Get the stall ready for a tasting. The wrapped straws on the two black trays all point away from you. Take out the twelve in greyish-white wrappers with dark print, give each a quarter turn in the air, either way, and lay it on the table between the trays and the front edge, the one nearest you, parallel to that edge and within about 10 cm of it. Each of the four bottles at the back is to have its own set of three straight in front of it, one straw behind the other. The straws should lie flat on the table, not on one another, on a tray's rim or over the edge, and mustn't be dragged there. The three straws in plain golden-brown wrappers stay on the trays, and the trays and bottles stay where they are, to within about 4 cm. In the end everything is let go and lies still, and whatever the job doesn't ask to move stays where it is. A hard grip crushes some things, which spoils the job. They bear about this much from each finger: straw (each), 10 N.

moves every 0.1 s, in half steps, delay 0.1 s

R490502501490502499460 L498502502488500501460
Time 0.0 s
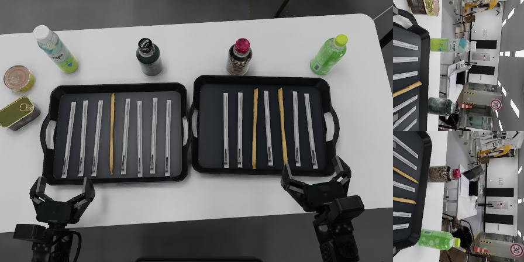C575 R561677289486520597599496515107e574646151 L417691282503506600600494497107e437649154

R482504503480504499460 L496502504478500501460
R467498508474504500460e525500522 L494494506472502502460e444482466
R459498511470504500460e528504538 L492498505466502504460e424480473
R445500513470502498465 L496498508464506506465
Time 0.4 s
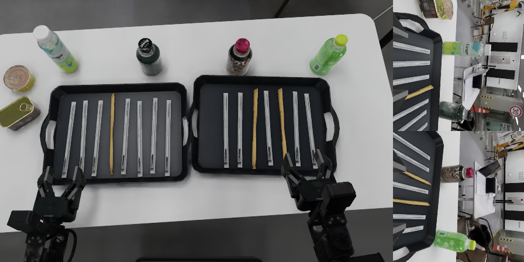C575 R557680289490540591599498511053e574647156 L414693283502528596600494499053e431647152

R441504514472504500478 L495498512464504504477
R435508518472504500492e475522575 L489496515466502504492e432490526
R435512520470504500500e470520586 L483492521466502504500e427492543
R433514520470502500500 L485496519466506506500
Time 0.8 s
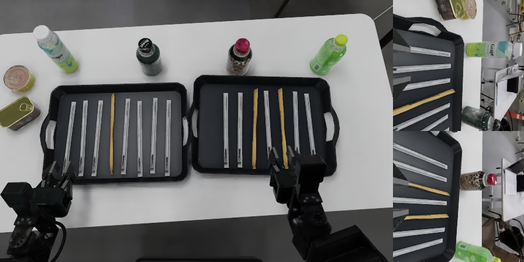C575 R545684291494561579600500508031e570650168 L413696284503555583600495499031e419645155

R431520520470504500500 L487492523468504504500
R457510515482504501500 L487490519482500503500
R457512515482502501500e474498558 L487488523484500503500
R451528513472504498500e459494576 L487504515470500504500
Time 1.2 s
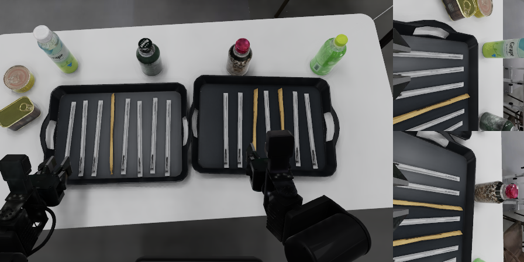C575 R534689293496575566600501505031e559652182 L411697286503571570600496499031e412646167

R463514514484502499500 L489492521482500503500
R465510512484502501500 L493490522484502501500
R468522506476504498500 L492504507474502502500
R467516514480504501500 L491494517480500503500
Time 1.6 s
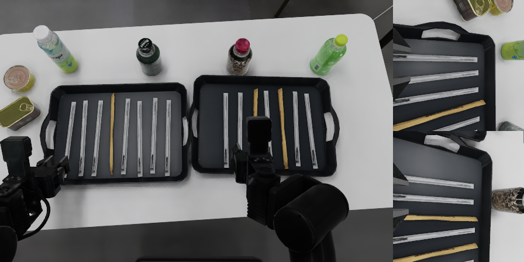C575 R526693295498584554600501502031e555650193 L408698287502583555600498499031e410645179

R475516510482504499500 L495494518484500501500
R477514509484502499500 L495500512482502501500e482484557
R479510509486502499500 L495496512484502501500e481482553
R484508507488502499500 L491496509488500503500
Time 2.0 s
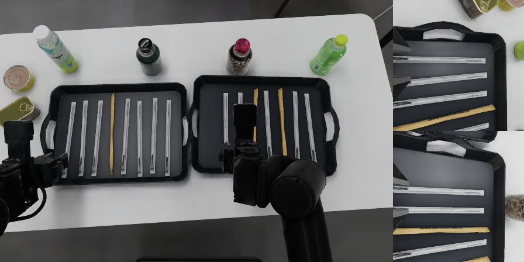C575 R521696296499590543600501500031e554647203 L407698289502590544600499498031e408643190

R488506505490502499500 L496498508490500501500
R490504503490502499500 L498500506488500501500
R488504503488502499500 L498498506488500501500
R488504505488502499500 L492498507486502503500
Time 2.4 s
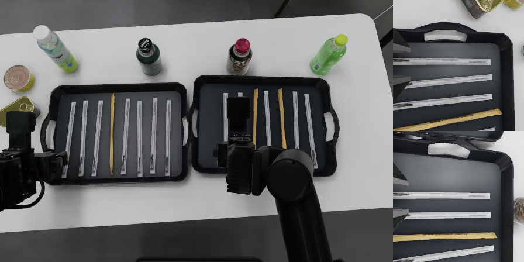C575 R518697296500594535600500499031e554645209 L407698290502593536600499498031e405640198

R490504505490502499500 L492500505488502503500
R494502504 L492498505
Re509496509 L496498502
Re510498505
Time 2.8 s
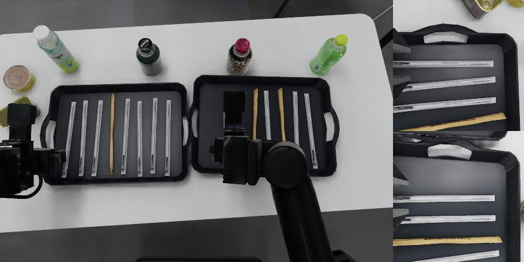C575 R516698297500595531600501498031e554643213 L406698291501595531600500498031e402636202

R504500500
hold
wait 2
R502512528 L500512526
R505524554 L503524550500498500500
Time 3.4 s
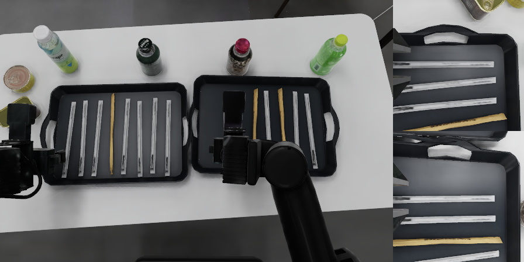C575 R516699298500595531600501498031e555641216 L406699292501595531600500498031e402635204

R511520555 L503520550
R507532547e521462551 L505532544e495472542
R505550544e517458553 L503550542e499474542
R514542531 L492544526
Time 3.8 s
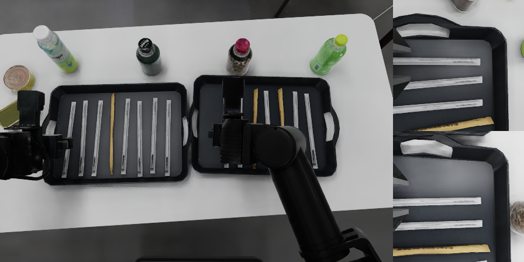C575 R517706309499595531600502497031e556635224 L406707302501595531600500499031e402631211

R509530513 L499532514
R502532506 L505532508
R500522502498498500477 L504522500498500498477
R500506500500498500477e503494508 L506506500498500498477
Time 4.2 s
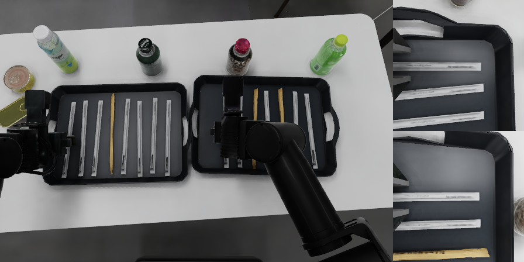C575 R518712311500595531600500498022e556632228 L406713303501595530600500499023e403630215

R500498502502500500486 L502498504500500500486
L504502502
hold
hold
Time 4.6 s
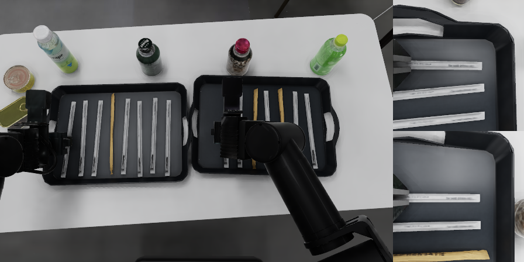C575 R518712311500595531600501498007e557632229 L406713304500595531600500499008e403630215

hold
R502486500 L502486498
R502468500 L502468498
R500452500500490500500 L498450502502508500500
R498444500500480500500 L494442502502518500500
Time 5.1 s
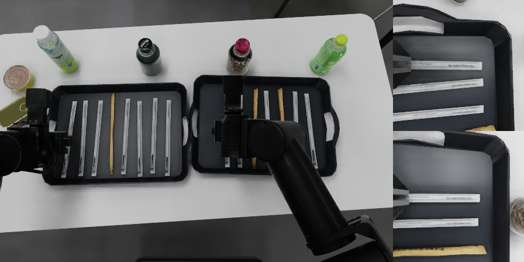C575 R518707310500595531600500501007e559631229 L408708303502595530600499496008e401628215

R502446498500470500500e543476519 L492446496502530502500e444454494
R502450496502462500500e551470521 L490450493502538502500e436442494
R510474499502476496500 L482472493502522504500
R500490500502494500500 L486488499502506504500
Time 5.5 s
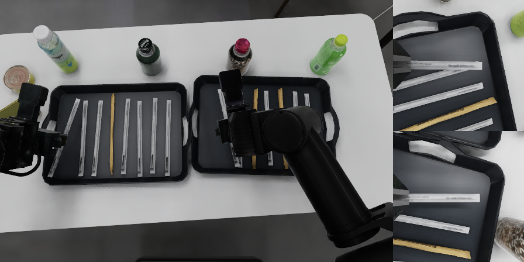C575 R519698310494595530598500521007e565628231 L407699302508595530597499476008e393622214

hold
hold
L496496502
L496496502
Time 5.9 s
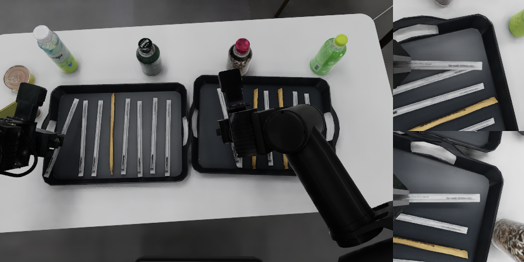C575 R519698309493595531598500521007e567627232 L407699302508595530597499475008e391620213

L498498502
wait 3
R502500494500484500500 L498500494500514500500
R503500488500466500500 L499500488500528500500
R513498479500460496500 L494502472500534504500
R516496467502460496500 L495502460500534504500
R519498453502462496500 L493504445498534502500
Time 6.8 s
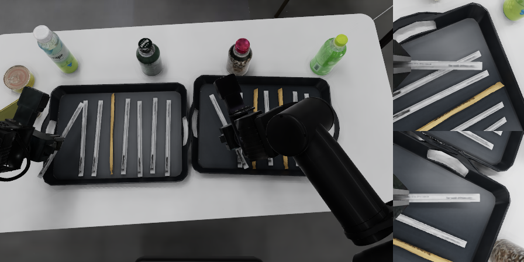C575 R520698304484595527589502546007e575624232 L407698298515595528589500454008e385615210

R522500445500460498500e569476492 L492506435498534502500
R522502437500460498500e573470489 L489508425498534502500
R530500438502462496500 L491508419498534502500
R515500459502476498500 L491508445498520502500
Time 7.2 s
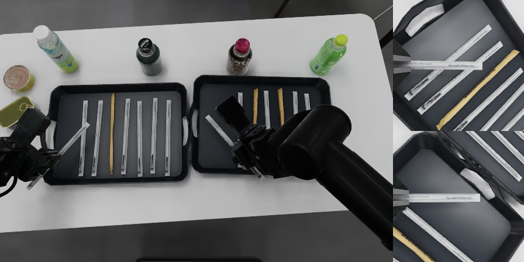C575 R524698291477595521572502569007e587620229 L406698285521595524575501433008e378608202

R515500459502478498500 L493508445496518500500
R518498443502468498500 L496504434498528500500
R519500455500476498500 L492508441498520502500
R515500453500476500500 L492508439496520502500
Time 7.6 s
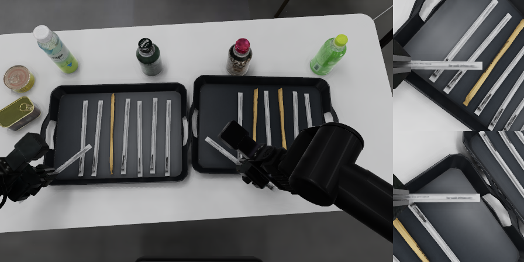C575 R527698282474595517559501580007e597616226 L405698275524595520564501423008e373601195

R520500443502468500500 L496504432498528500500
R517502455500476498500 L491506445498520500500
R513500455500474498500 L492508443496522502500
R517498447502466500500 L494506434498530500500
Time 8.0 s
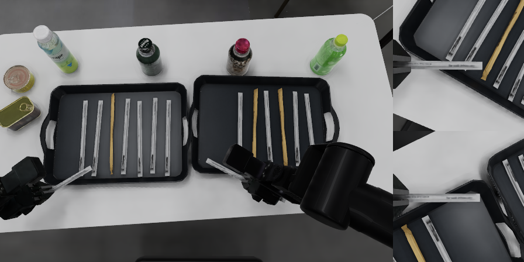C575 R530698272471595512542501591007e604612223 L404698265527595516549501413008e370595190

R522504439500462498500 L493510427498532500500
R520508445500460498500 L490514431496532502500
R515514457502460500500 L495520446496534502500
R514520467500462498500 L497524458498534500500
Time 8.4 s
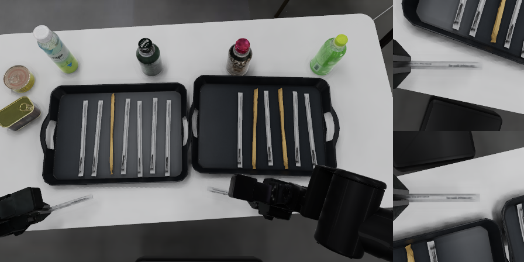C575 R533700261468595504514500599007e609607220 L403700253530595509525501403008e368591187

R509532479500468498500 L496534474498526500500
R506536494500476500500 L497540486498520500500
R506536496498482498500 L503538492498516500500
R504522502500490498500 L500526494498508500500
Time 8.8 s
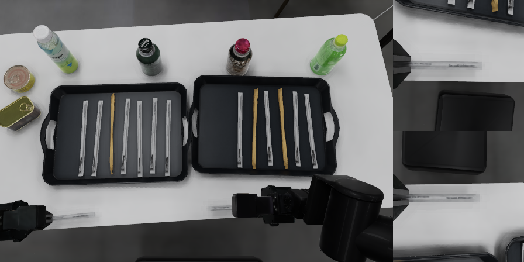C575 R535706258468595497494501600007e610606220 L402706250530595503508501400008e369594187

R500516502 L502520496
R502516504 L500520496
R500518502 L502520494
R502518502 L502518496
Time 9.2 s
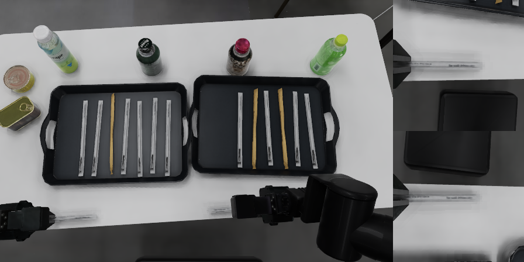C575 R535709258469595497493501600007e609607221 L402710250531595503507501400008e370597188

R500516502 L502518496
R502516502 L502518496
R500514504 L502516496
R502508504 L502510496
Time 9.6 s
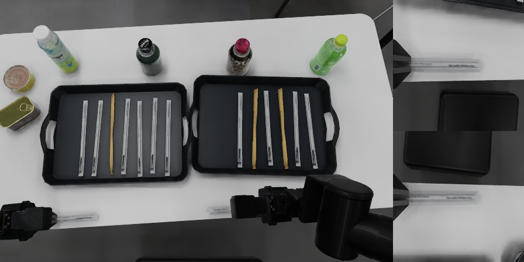C575 R535712258469595497493501600007e608608221 L402712250531595503507501400008e370599188

L502506496
L502504496
L502504496
hold
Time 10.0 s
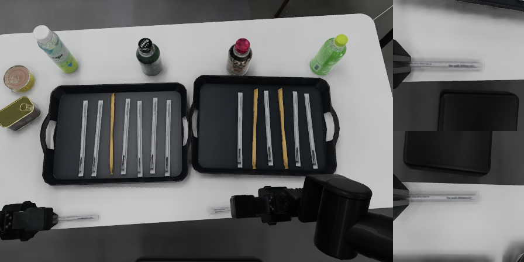C575 R535712258469595497493501600007e608608221 L403713250531595503507500400008e371599188

hold
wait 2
R498500500502500500509 L500500500500500500509
R500498500502500500509 L500498500500500500509
R500480498500508500507 L500480500500494500506
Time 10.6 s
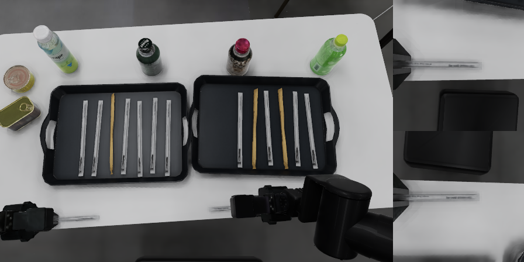C575 R534712258468595498493500600014e608608221 L403713250531595502507500400014e370598188

R502464500500516500500 L500464500500486500500
R496446506500526500500 L498446506500474500500
R496438508500536500500 L497438508500468500500
R493446516502538502514 L501446516502466502515
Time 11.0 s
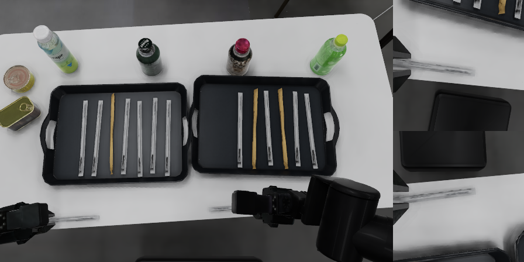C575 R535703258470595503513501599016e610607220 L403704250531595507525499403015e369593187

R494460524502538502514 L505460522502466502515
R494478532502538500509 L512476533502468500509
R490490537502538500500 L513488543502466500500
R489498541502540500500 L521494549502466498500
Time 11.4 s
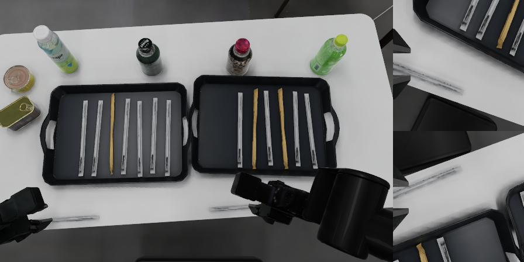C575 R534698264472595512540500592029e608610219 L404700255526595515550500413029e368590187

R493498548500540500500e472544498 L523492554502466498500
R491498550500540502500 L522492562502464500500
R489498553500540502500 L522492566502466500500
R491500554500540500500 L526492568502466498500
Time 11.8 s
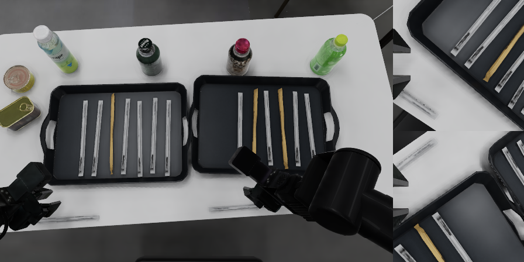C575 R532698274476595520565500576029e602618219 L408700265521596521571500429029e371598192

R490500556500540500500 L524492568502464498500
R493502554500540502500 L526492568504466498500
R493502554500540502500 L524494568504466498500
R491502552500540502500e463516516 L522496564502464498500e542562531
